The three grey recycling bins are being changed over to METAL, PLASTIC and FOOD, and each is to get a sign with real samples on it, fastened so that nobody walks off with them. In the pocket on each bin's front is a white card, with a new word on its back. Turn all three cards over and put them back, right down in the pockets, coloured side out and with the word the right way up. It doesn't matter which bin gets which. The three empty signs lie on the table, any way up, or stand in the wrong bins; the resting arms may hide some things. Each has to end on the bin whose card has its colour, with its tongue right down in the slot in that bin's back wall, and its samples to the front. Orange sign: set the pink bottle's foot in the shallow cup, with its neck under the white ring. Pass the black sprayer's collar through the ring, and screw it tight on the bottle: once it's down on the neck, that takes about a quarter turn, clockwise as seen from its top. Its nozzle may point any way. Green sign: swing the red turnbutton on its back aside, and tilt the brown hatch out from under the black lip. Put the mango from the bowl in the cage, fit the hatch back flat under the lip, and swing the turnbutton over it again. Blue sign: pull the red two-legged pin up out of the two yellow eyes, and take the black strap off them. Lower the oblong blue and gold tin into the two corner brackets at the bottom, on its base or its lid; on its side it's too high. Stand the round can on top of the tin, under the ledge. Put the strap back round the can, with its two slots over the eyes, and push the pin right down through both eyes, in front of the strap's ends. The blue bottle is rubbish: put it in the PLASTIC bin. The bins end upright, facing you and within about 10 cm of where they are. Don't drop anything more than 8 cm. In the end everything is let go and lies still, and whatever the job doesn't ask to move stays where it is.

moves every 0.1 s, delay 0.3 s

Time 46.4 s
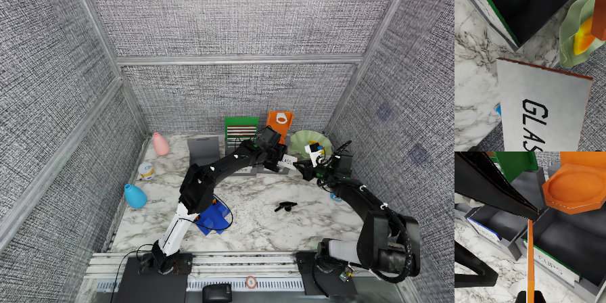C549 R575665378434538565574546549004 L567671388571564530530435569074

R500499500447529554497
R500499500447529554497
R500499500447529554497
R500499500448529554497
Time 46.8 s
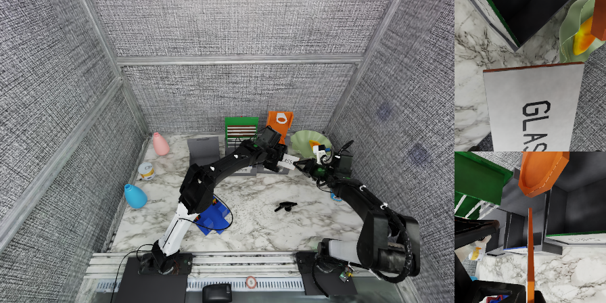C549 R577666380434536566537592486004 L567671388571564530530435569074

R500498500448529554497
R500498500462521539497
R500498500477513524497
R500498500489506512497
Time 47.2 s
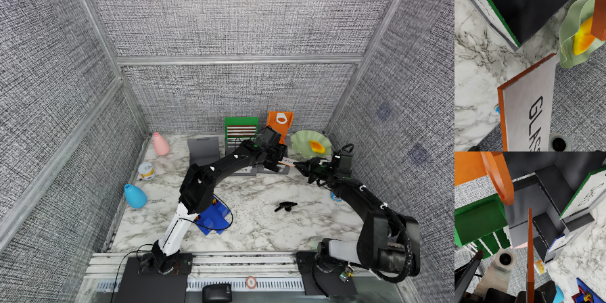C549 R578667380435536567486581443004 L567671388571564530530435569074

R500498500495503506497
R500498500498501503497 L500500500500500500460
L500500500500500500460
L500500500500500500460
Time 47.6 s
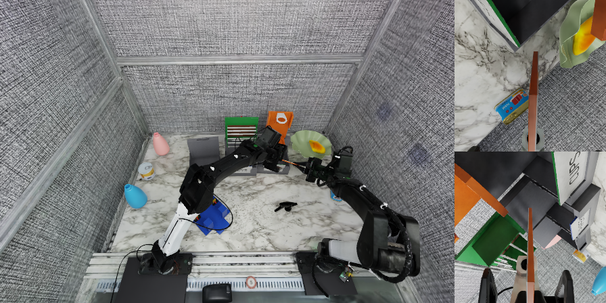C549 R578668380435536567464564432004 L567671388571564530530435569074

L500500500500500500465
L500500500500500500475
hold
hold
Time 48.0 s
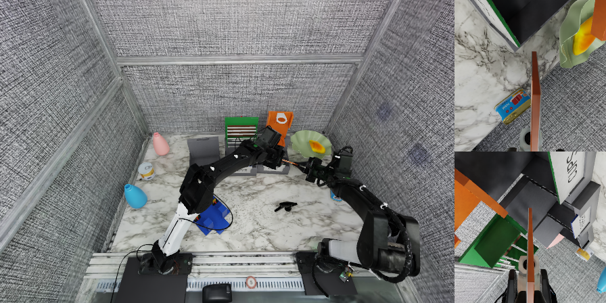C549 R579668380435536567463562431004 L567671388571564529530435570004

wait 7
R499499500501500500522
R499499500501500500522
R500499500500500500517
hold
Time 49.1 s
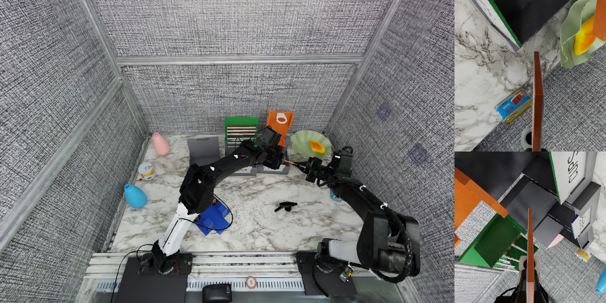C549 R578668380435536567463563431008 L567671388571564529530435570003

R502500501
R502500501
R509497495
R516493488
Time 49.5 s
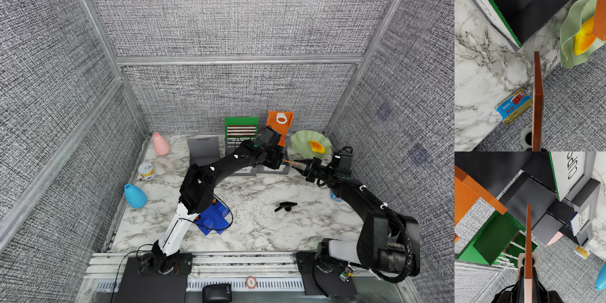C549 R578668380434535566464562431025 L567671388571564529530435570003

R521489482
R520487478500500499500
R510491483
R502496488
R497500493499497500500 L485500502497497501498
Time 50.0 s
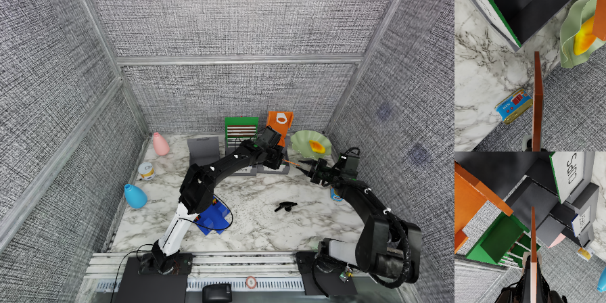C549 R585665376437535569462564433025 L567671388571564529530435570003

R498500496 L470500504494495502498
R499499497 L457500504491492504498
R499498498 L447492504490491504498
R499498499 L444482503490490503498
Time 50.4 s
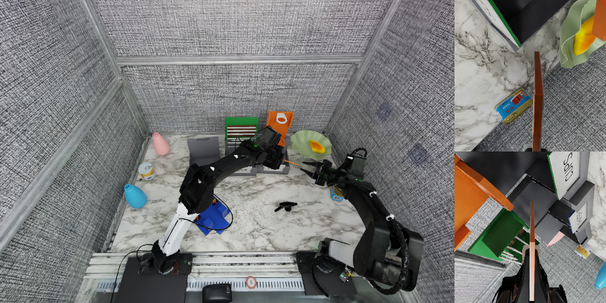C549 R585665374436535568463563432025 L566673388570566529531436571003

R500498500 L447480499490491502498
R500497500 L449485495489492502498
L448492493488492504498
L449497492487492504498
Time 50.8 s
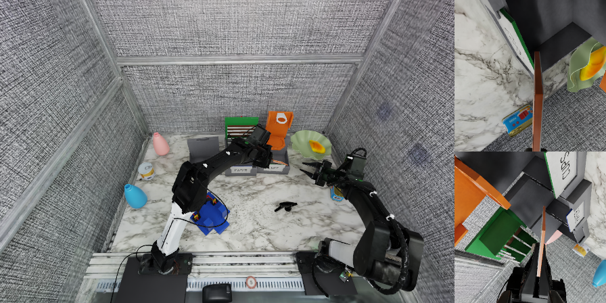C549 R585665374435536567464563431025 L549672392563571530525445580003

L447498492487492505498
L446497492487491504498
L448497491487492504498
L448498490487492504498
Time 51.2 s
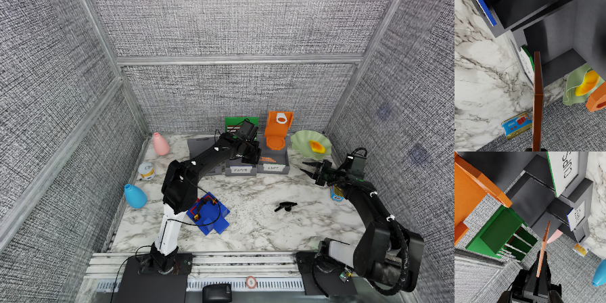C549 R585664374435535567464563432025 L536673393558576529520452586003

L448500489486492504498
L450502488486492504498
L449503487486492504498
L449505486486492504498
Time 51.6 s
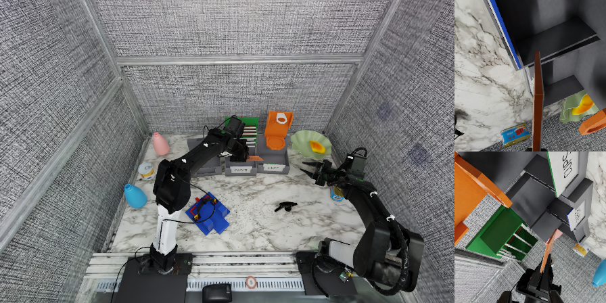C549 R585664374435535567464563432025 L522674394553581526514461591003

L451505485486493504498
L451505486487493504498
L451506486487493504498
L452507484487494504498
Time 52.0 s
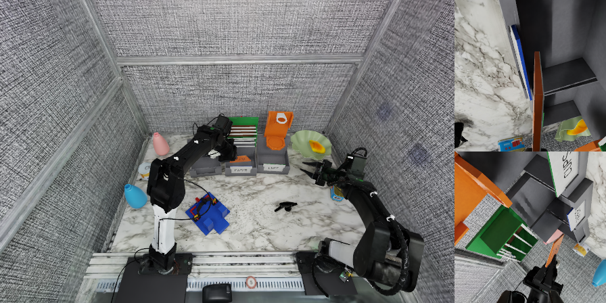C549 R585664374435535567464563432025 L507677395547585522505472596003

L451508484486493504498
L453508483486494504498
L456508483487494503498
L468507482488497503498
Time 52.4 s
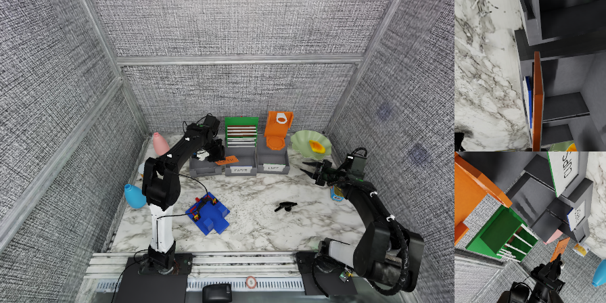C549 R585664374435535567464563432025 L491680396541589519496481598003

L473508482489498502498
L477508482489498502498
L477508484489498502498
L477509484489497502498
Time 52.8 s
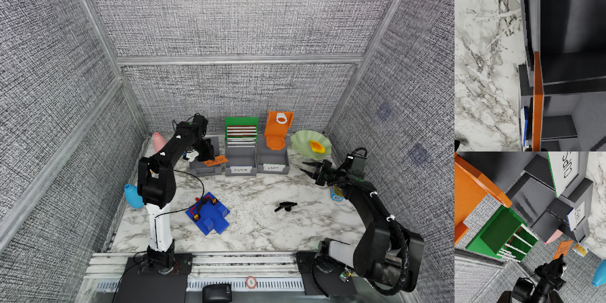C549 R585664374435535567464563432025 L482682396538591516491486599003

L481509484490498502498
L484509485490499502498
L485509485490499502498
L485510486490499502498
